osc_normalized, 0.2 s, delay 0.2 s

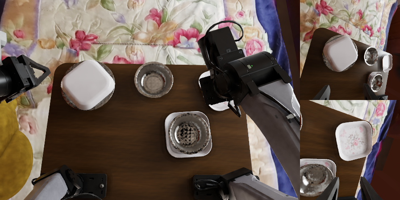R 260 -186 176, 26 -23 -94, 21 -94 29, 36. L 257 268 252, 47 -33 -82, 24 -84 48, 53. Camera 64 7 747, 27 -1 -96, 1 -100 1

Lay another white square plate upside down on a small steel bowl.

[0.027, 0.072, -0.150, -0.090, 0.047, 0.024, 0.22, 0.013, -0.003, 0.072, 0.131, -0.014, -0.068, -0.18]
